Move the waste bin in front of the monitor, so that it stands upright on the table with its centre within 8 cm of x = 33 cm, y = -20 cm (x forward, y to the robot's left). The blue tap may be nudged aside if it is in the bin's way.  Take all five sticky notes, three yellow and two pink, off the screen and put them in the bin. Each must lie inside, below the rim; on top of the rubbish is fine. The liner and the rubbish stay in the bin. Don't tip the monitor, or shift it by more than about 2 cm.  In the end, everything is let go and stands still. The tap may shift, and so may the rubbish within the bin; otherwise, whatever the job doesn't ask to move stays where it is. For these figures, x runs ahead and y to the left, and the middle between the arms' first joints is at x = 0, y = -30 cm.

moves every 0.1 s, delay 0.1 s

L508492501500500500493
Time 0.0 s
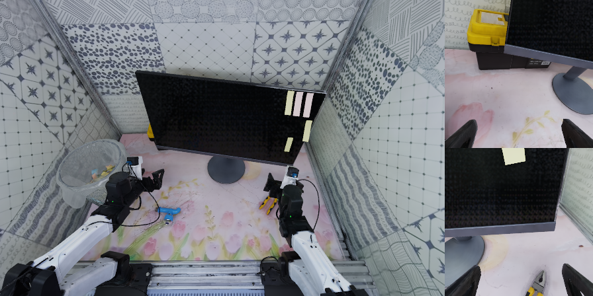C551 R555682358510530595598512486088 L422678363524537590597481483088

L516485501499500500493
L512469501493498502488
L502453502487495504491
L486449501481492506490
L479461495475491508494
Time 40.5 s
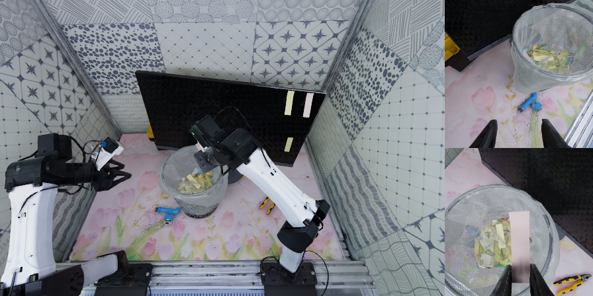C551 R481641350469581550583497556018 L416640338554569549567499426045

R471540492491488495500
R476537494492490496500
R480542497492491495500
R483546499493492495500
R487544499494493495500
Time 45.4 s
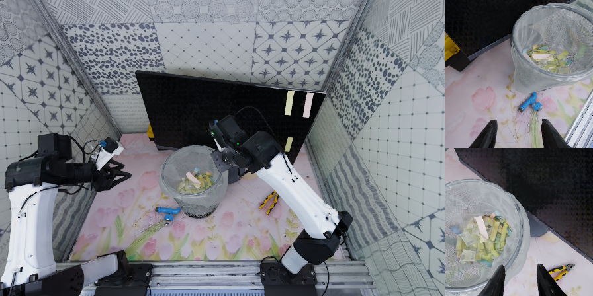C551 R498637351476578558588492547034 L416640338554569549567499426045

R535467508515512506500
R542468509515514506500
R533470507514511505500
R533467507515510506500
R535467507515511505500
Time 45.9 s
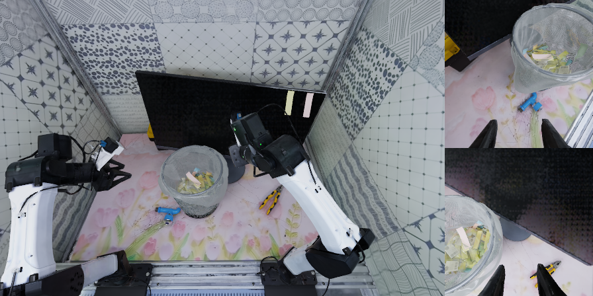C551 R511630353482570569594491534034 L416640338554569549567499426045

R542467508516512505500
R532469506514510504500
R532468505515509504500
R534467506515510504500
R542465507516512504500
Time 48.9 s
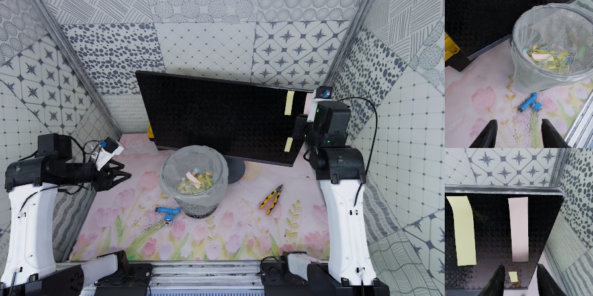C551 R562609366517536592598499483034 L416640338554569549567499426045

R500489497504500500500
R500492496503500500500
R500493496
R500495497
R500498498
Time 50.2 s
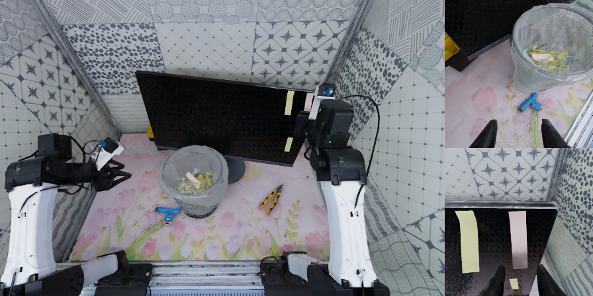C551 R562606367517531594598500483034 L416640338554569549567499426045

R501506514
R501507514
R501507515
R501507514
R501507511
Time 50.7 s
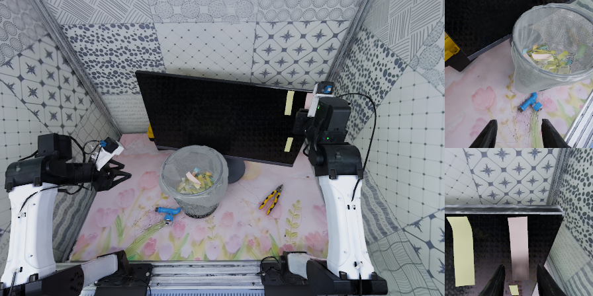C551 R562606371517531594598500483034 L416640338554569549567499426045

R501506508
R501505506
R501506506
R500506505499499500495
R500506505498499500495
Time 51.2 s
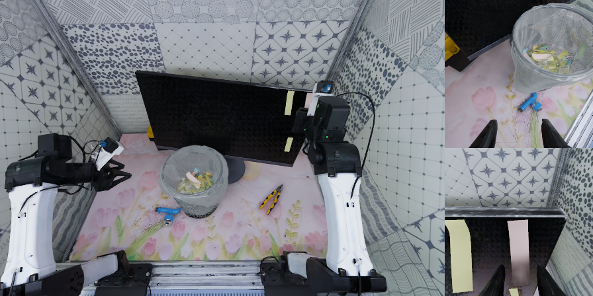C551 R563606372517531594598500483033 L416640338554569549567499426045

R500507505498499500494
R500507504498500500494
R500505502499500500494
R500502501499500500494
R500500500500500500494
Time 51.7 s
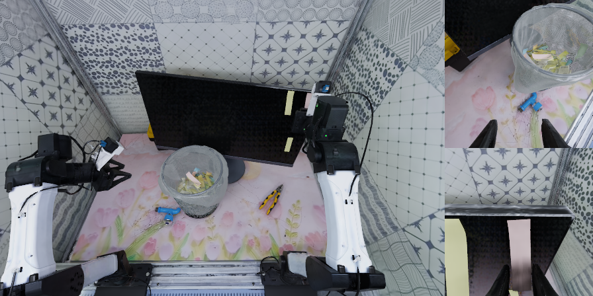C551 R563608373516532593599500483022 L416640338554569549567499426045

R500499499500500500494
R500499499500500500494
R500499499500500500494
R500499499500500500495
R500499499500500500495
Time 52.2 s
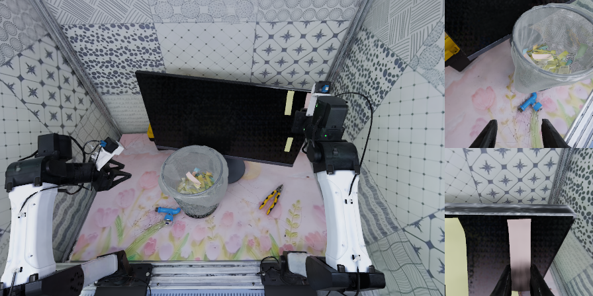C551 R563608373516532593599500483018 L416640338554569549567499426045

R500499499500500500507
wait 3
R498499489499498500500
R495500478498497499500
R484504469495493499500
R473507464492490498500
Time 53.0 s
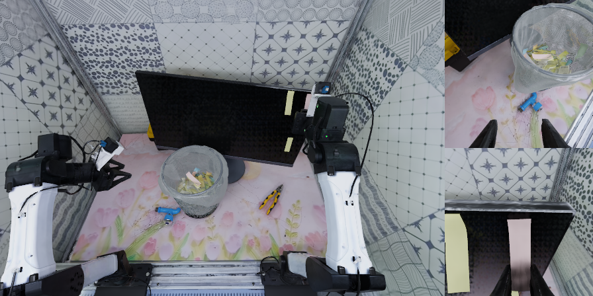C551 R562608371515533593599499485018 L416640338554569549567499426045

R470512469491490498500
R465519480489490497500
R463522486489490497500
R461522488489491497500
R474517491492494497500
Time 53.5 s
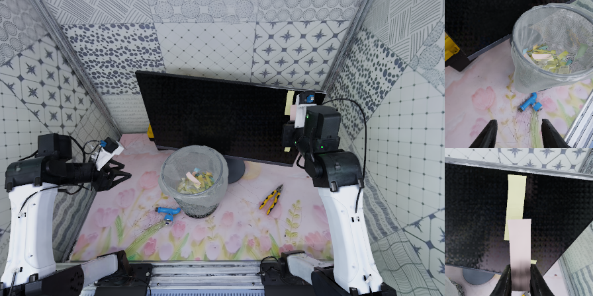C551 R548612362501542591600496501018 L416640338554569549567499426045

R475517493492495497500
R472517493491495497500
R463519492490493497500
R472516494492496498500
R475517493491496498500
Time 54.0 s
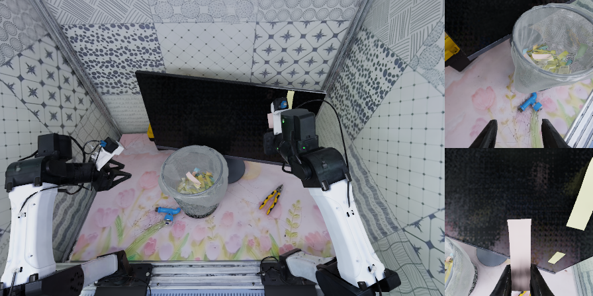C551 R533617359490551586599492515018 L416640338554569549567499426045

R473517492491496498500
R464518491490493498500
R473516493492495498500
R474517493492496497500
R472517492492495497500
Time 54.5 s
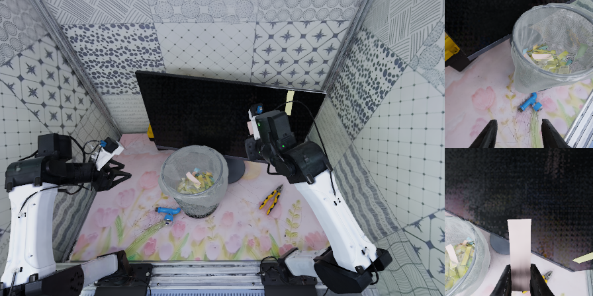C551 R520623356483560578596492527018 L416640338554569549567499426045

R464518491491493497500
R473516494492495498500
R473517493491495497500
R470516492491494498500
R462517490490491498500
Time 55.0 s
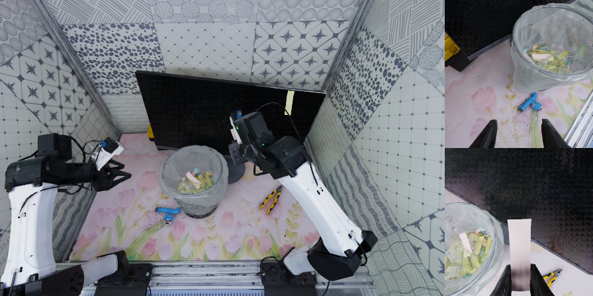C551 R508629354477567570592492538018 L416640338554569549567499426045

R470517491491493498500
R470519490491493497500
R468519489490492497500
R461519488490491498500
R470517490491493498500
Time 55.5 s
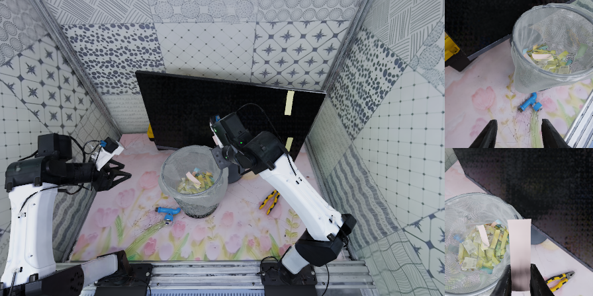C551 R494634352472574561587493549018 L416640338554569549567499426045

R471522490490493497500
R470523490490493497500
R464526489489491497500
R473522490491493497500
R477527491491494496500
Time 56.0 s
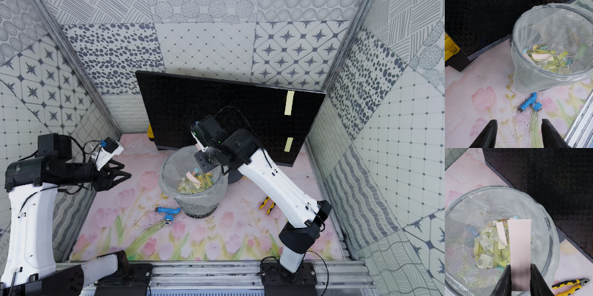C551 R480641350468581550581496559018 L416640338554569549567499426045

R478530491491494496500
R475533492491493496500
R477542494490493495500
R481547497491493494500
R486545497492494495500
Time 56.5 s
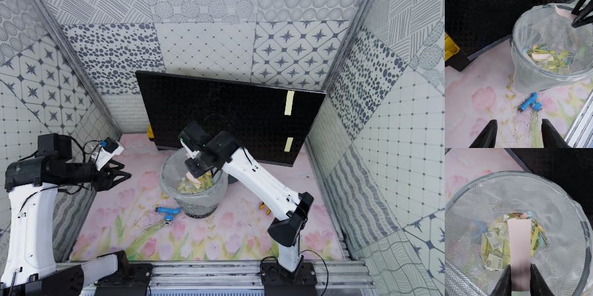C551 R473652349468587539576499565018 L416640338554569549567499426045

R489544499494495495500
R491541500495496496500
R492537501496497496500
R493533502496497496500
R495526502497498497500
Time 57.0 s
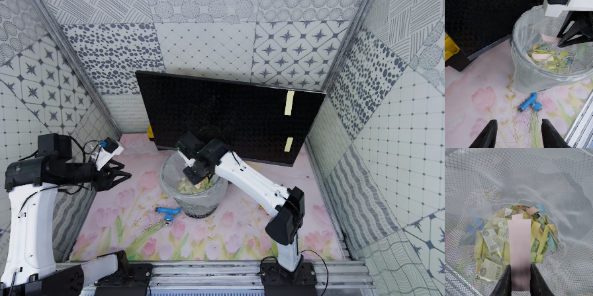C551 R470666349472591532573499568018 L416640338554569549567499426045

R497524500497498497500
R498522499497498497500
R499521499497498497500
R499521499496498497500
R500522499496499496500
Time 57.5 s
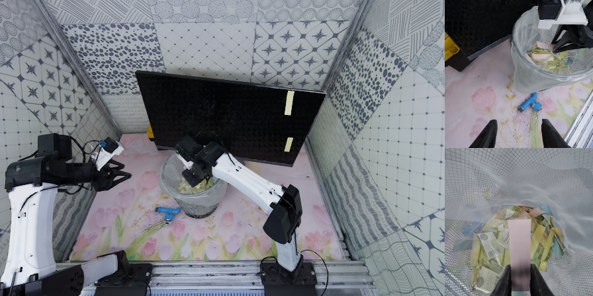C551 R468671350472591530572499570018 L416640338554569549567499426045

R501522499496499496500
R501522498496499496500
R502519498497499496517
R502516498497499497517
R502514498497500497510
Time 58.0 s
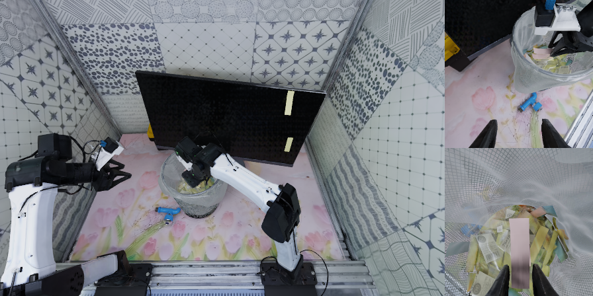C551 R467674350472592528571500570029 L416640338554569549567499426045

R503513498497500497500
R503513497497500497500
R503513497497500497500
R502511498498500497500
R501507499
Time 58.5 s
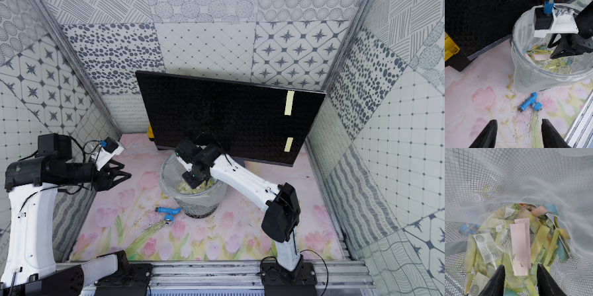C551 R468676350473592527571500571034 L416640338554569549567499426045

R501503499
hold
hold
hold
hold
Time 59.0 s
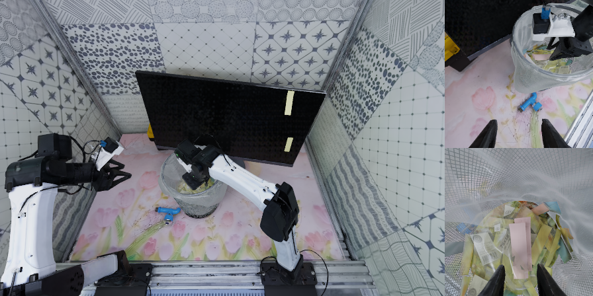C551 R468678350475593526571499571034 L416640338554569549567499426045

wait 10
R502487499501501501500
R503476498502501503500
R505452496505503505500
R505430496508504508500
R512415496512507510500
R519414494513508510500
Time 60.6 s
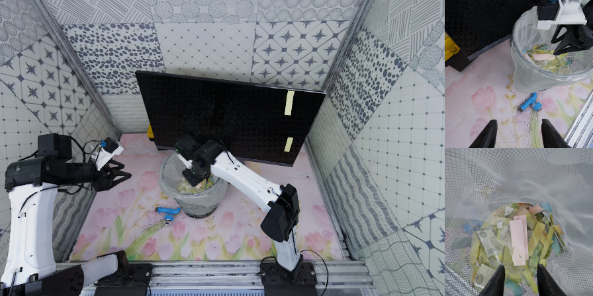C551 R469667349472591530572500569034 L416640338554569549567499426045

R535425496514511508500
R545434501514515507500
R556445507515518505500
R561449513517521506500
R557458515517520505500
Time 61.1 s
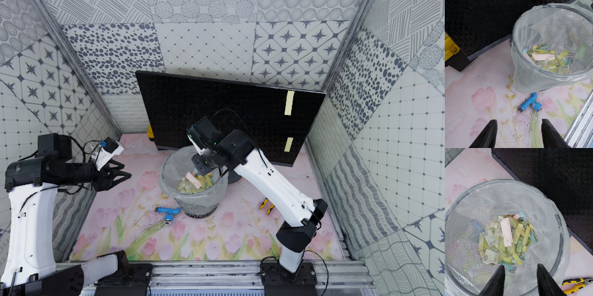C551 R482640348468581549581497559034 L416640338554569549567499426045

R550466515516518505500
R541469516515517505500
R525478515511512504500
R525477515512512504500
R528475514513512505500
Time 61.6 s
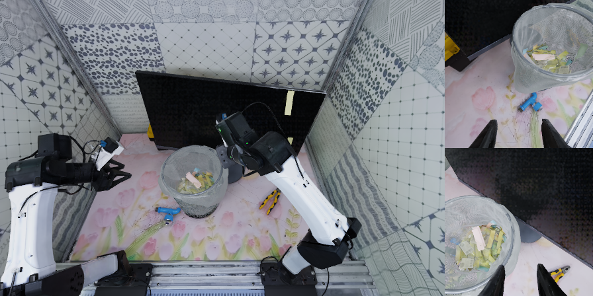C551 R500630352477572566591492541034 L416640338554569549567499426045

R537471515515515505500
R528471512513511506500
R528469512514511506500
R530471513513512505500
R536471515514514504500
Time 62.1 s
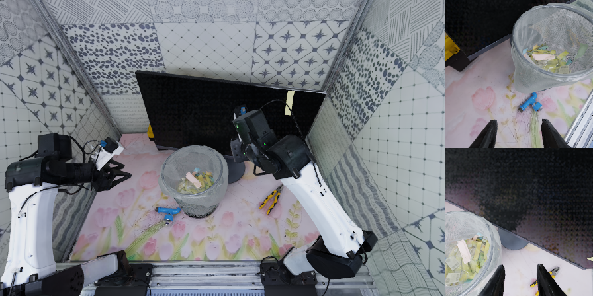C551 R512623355484563576596492528034 L416640338554569549567499426045

R527475511512510504500
R528473511513510504500
R530471512514511504500
R537468514516513504500
R527473511513510503500
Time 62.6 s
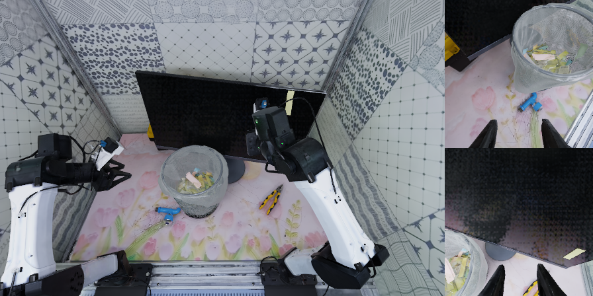C551 R525617358493554584599493512034 L416640338554569549567499426045

R528472512514510503500
R529472514514509504500
R532473515514510504500
R527473513513508504500
R514476509511504503500
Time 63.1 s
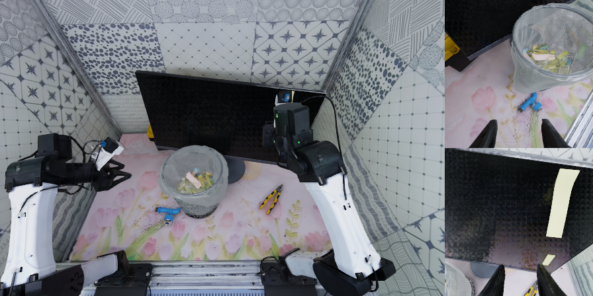C551 R538611362505545589600495497034 L416640338554569549567499426045

R511480510510503503500
R510483510509503502500
R511484510509503502500
R509484509509502502500
R507484508509502502500
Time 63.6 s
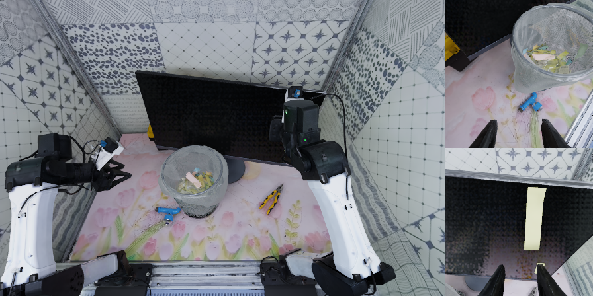C551 R544609365510540591599496490034 L416640338554569549567499426045

R507483507509501502500
R506483507508501502500
R507483507508502502500
R505484506507501502500
R502486505507500502500
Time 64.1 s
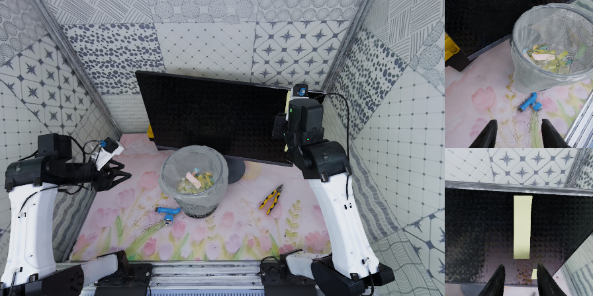C551 R547608367512537592599498488034 L416640338554569549567499426045

R501487504506500501500
R499488504506500501500
R499488503506500501500
R500488503506500501500
R500490502505500501500
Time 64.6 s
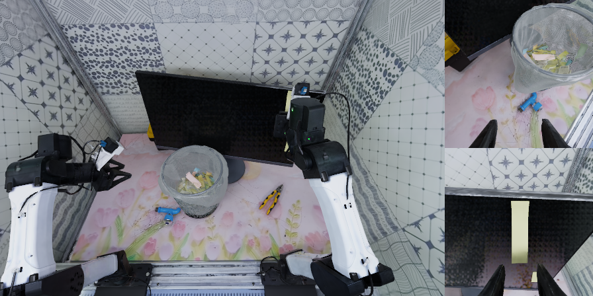C551 R547607368512535593599499487034 L416640338554569549567499426045

R500492500503500501500
R500495499
R500498499
R500498499
R500498499
R500498499
R500498499
R500498499
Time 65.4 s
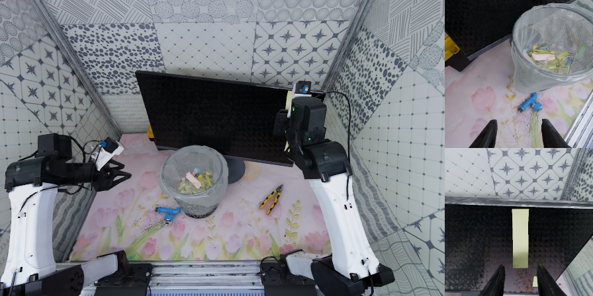C551 R547605368512532594599500487034 L416640338554569549567499426045

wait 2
R500502500
R500503500
R500502500
R500502500
R500502501
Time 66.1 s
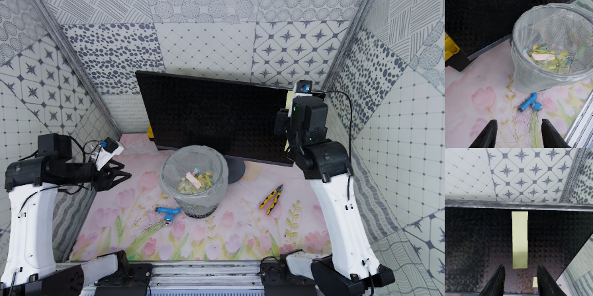C551 R547604368512532594599500487034 L416640338554569549567499426045

hold
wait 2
R501503507
R501505511
R501506514
R500505514501501499500
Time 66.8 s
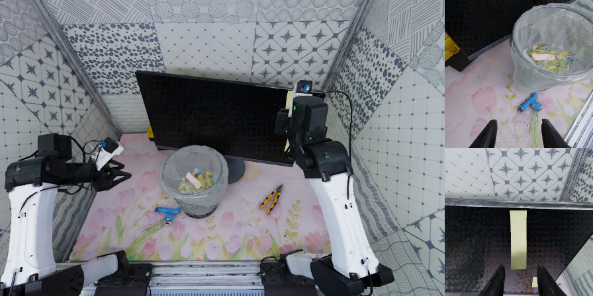C551 R548605369512533594599500487034 L416640338554569549567499426045

R500504513
R500504513
R501505514
R501507515
R501508514
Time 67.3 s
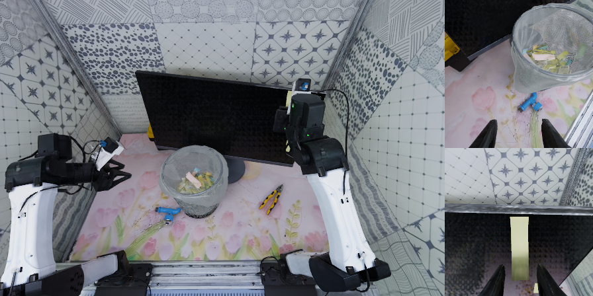C551 R548605372513532594599501486034 L416640338554569549567499426045

R500507511
R500505508
R499504507
R499505506
R500505506499500499495
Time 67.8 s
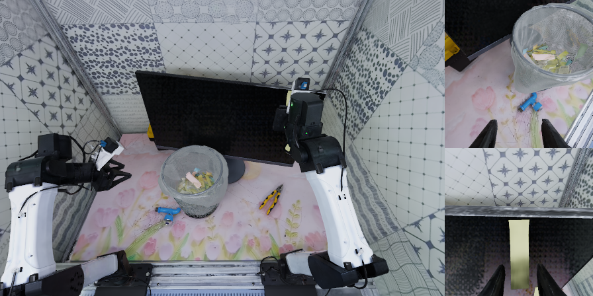C551 R548606373513532594599501486034 L416640338554569549567499426045

R500505506499500499495
R500505505499500499494
R500503503500500499494
R500501501500500500494
R500499500500500500494
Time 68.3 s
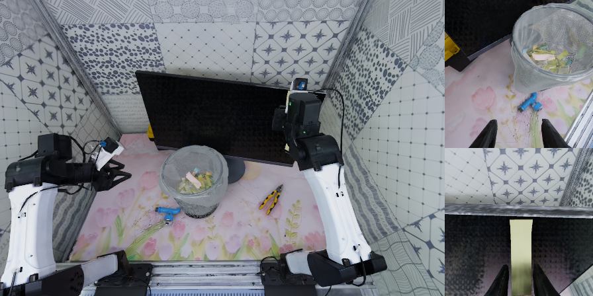C551 R548607375514532594599499486024 L416640338554569549567499426045

R500498499501500500494
R500498499501500500494
R500498499501500500494
R500498499501500500494
R500498499500500500495
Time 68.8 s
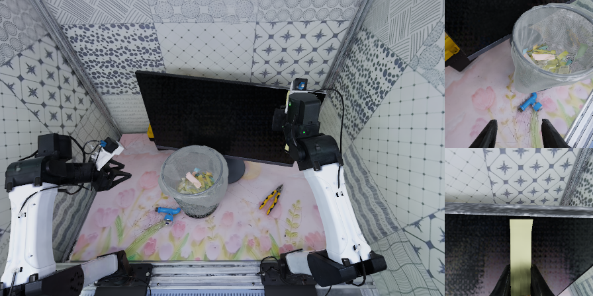C551 R548607375514532594599499486018 L416640338554569549567499426045

R500498499500500500507
hold
hold
hold
hold
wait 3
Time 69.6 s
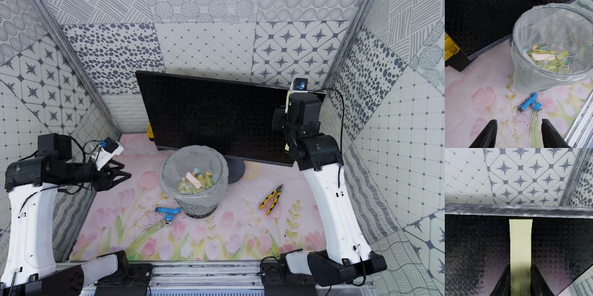C551 R548607375514532594599499486018 L416640338554569549567499426045

hold
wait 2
R497501490499499500500
R495501479498497500500
R485506470495494499500
R476510463492490498500
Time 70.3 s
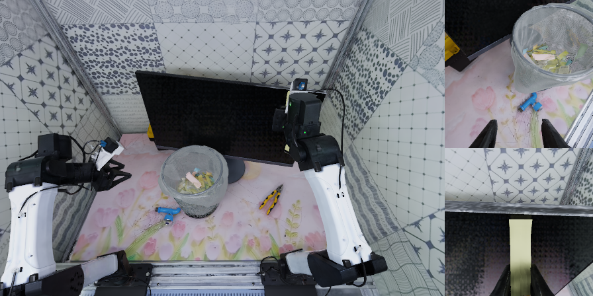C551 R547607373512533594599499487018 L416640338554569549567499426045

R475515467491490497500
R473524477488491496500
R469529484486491496500
R464531486486490495500
R475526491488494496500
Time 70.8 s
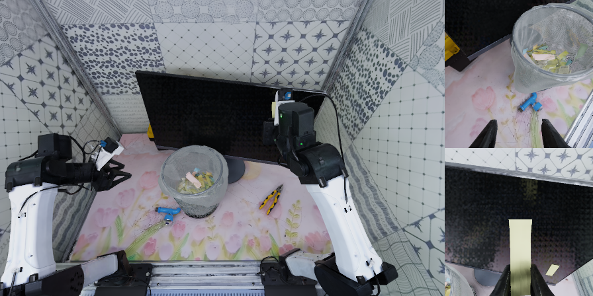C551 R534610363498541591600496504018 L416640338554569549567499426045

R475526491489494496500
R473525490489494496500
R465526488488491496500
R476522491490494497500
R477523492489494497500
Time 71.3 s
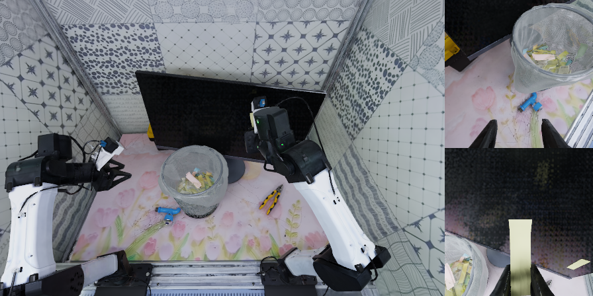C551 R520617360488552585598492519018 L416640338554569549567499426045

R473524490488493497500
R463525487487490497500
R472523489489492497500
R473525489488492497500
R472525488488492497500
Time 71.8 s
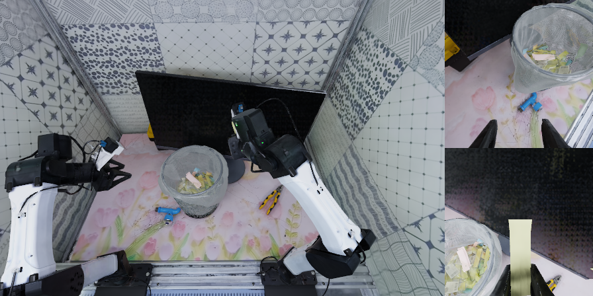C551 R508623357481561577595491531018 L416640338554569549567499426045

R463526486487489497500
R472524488489492497500
R473525488488492496500
R471524487488491496500
R463525485487489496500
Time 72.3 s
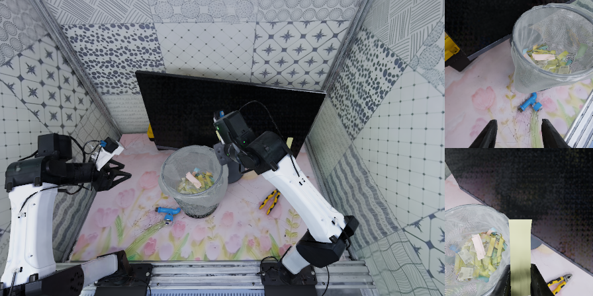C551 R496630355474569567590492543018 L416640338554569549567499426045

R472524487489491496500
R474528487488492495500
R474529487488491495500
R467531486487489495500
R476528488489492496500
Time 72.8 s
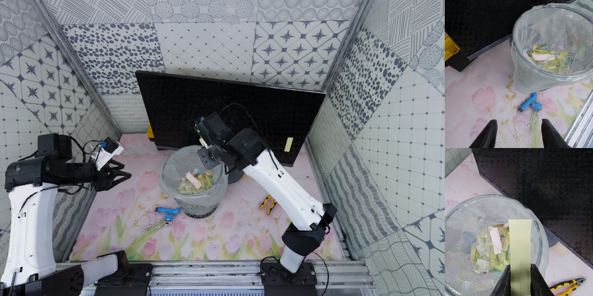C551 R483636352468577556584495554018 L416640338554569549567499426045

R479532489489492495500
R480534489489492494500
R477539489488491493500
R478548491488491492500
R484552493488492492500
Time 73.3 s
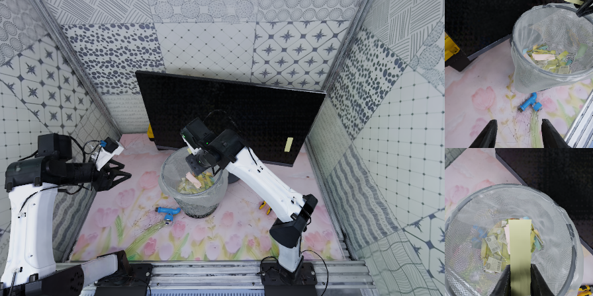C551 R473647350467584544578498563018 L416640338554569549567499426045

R490548494490493493500
R492547496492494494500
R493545499493496494500
R495541500494497495500
R496535501495497496500
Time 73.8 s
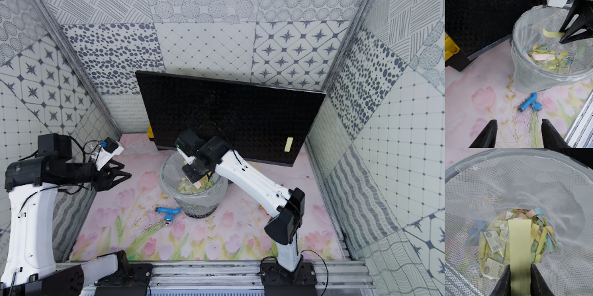C551 R469662349470589533573499568018 L416640338554569549567499426045

R499529499495498496500
R500526499496498496500
R501525499496498496500
R502525498495499495500
R503525498495499495500
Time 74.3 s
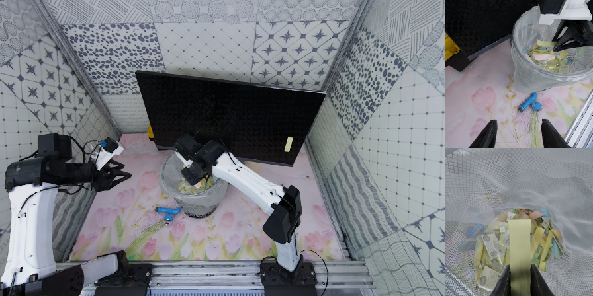C551 R467668350471590531572499570018 L416640338554569549567499426045

R503524498495499495500
R504524498495499496500
R504524498495499496500
R505522497495499496517
R504519497496499496517
